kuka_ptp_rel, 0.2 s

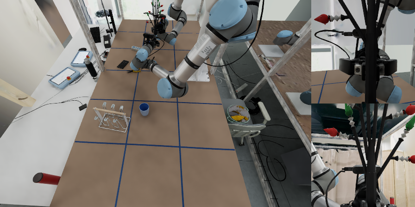R joints 30 -59 91 19 92 21, 417 -3 418, 26 95 17, 96 -27 -1, 15. L joints -46 -136 -72 -209 -137 -34, 423 20 369, -25 -95 -18, -97 26 0, 15. Camera 373 1108 1006, 2 -57 -82, -100 -4 0

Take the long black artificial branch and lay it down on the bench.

R: GRIP(0.2)
L: GRIP(0.0)
